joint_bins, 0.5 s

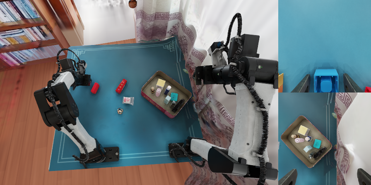R joints -12 77 97 -84 -7 -10, 273 -267 306, 46 3 -89, 1 -100 -3, 94. L joints 18 118 76 -26 11 24, 443 340 17, 41 -7 -91, -15 -99 1, 53. Camera -2 19 816, 39 -1 -92, -6 -100 -1

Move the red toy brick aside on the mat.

128 128 128 128 128 128 255 125 98 133 88 134 144 147
